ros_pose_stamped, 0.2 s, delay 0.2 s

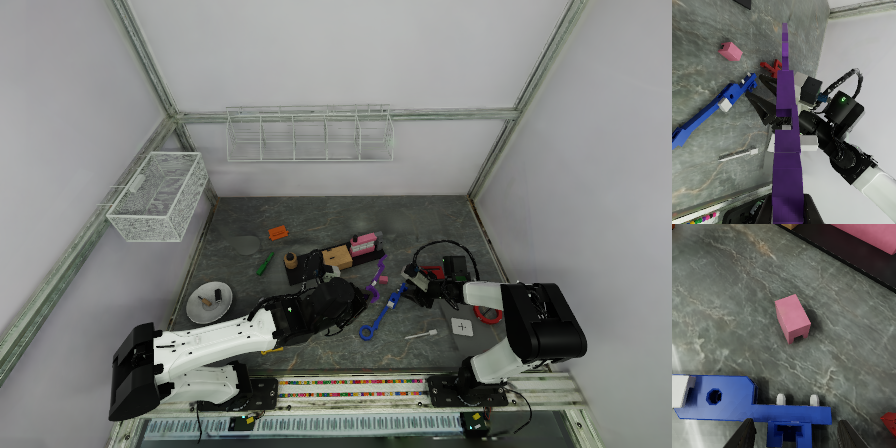R 297 -196 30, 37 63 -68, 87 -49 1, 49. L 180 -31 220, 50 -68 -53, 22 -49 84, 16. Camera -114 58 871, 64 -2 -77, -2 -100 1
right_pose: {position: {x: 0.2966, y: -0.1961, z: 0.0298}, orientation: {x: -0.790, y: -0.465, z: -0.348, w: 0.196}}
right_gripper: {position: 0.0486}
left_pose: {position: {x: 0.1802, y: -0.0306, z: 0.2204}, orientation: {x: 0.846, y: 0.225, z: 0.175, w: 0.451}}
left_gripper: {position: 0.0159}

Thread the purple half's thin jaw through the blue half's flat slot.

right_pose: {position: {x: 0.2911, y: -0.1996, z: 0.0178}, orientation: {x: -0.802, y: -0.458, z: -0.332, w: 0.192}}
right_gripper: {position: 0.0496}
left_pose: {position: {x: 0.1801, y: -0.0305, z: 0.2205}, orientation: {x: 0.846, y: 0.225, z: 0.175, w: 0.451}}
left_gripper: {position: 0.0036}
